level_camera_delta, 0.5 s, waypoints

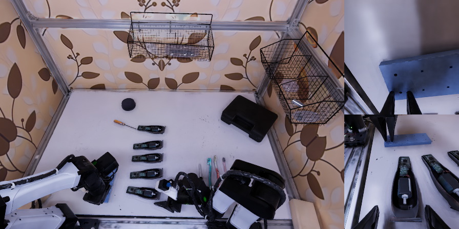R -50 827 267, -88 44 17, 20 1 98, 59. L -273 835 266, -1 100 -1, 26 2 96, 13. Camera 862, 0 77 64, 100 0 0

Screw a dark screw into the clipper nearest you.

R489503506502502502501 L500504499500501500499
